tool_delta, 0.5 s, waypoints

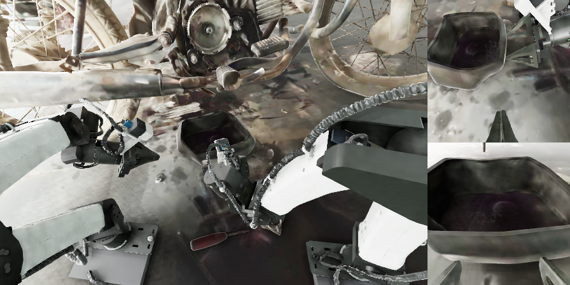R -3 504 313, -22 44 87, 97 -2 26, 84. L -187 423 284, 77 59 25, 32 -1 -95, 0. Camera 550, -4 79 61, 100 5 0

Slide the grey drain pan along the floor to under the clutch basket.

R528505556482500509501 L500500500500500500500
